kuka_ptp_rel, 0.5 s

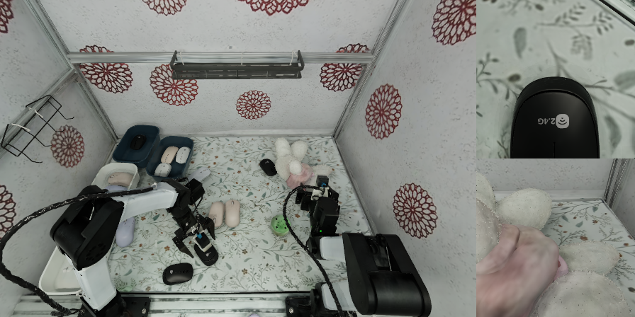R joints -4 86 13 55 7 -2, 361 -346 123, 95 -18 -24, -17 -98 7, 91. L joints -34 111 66 -56 36 108, 183 60 44, -46 -40 -79, -65 76 -1, 84. Camera -59 -62 796, 64 0 -77, -1 -100 0

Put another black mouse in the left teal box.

L: PTP_REL {A1 -0.96, A2 1.37, A3 -1.82, A4 4.01, A5 0.12, A6 -1.42}
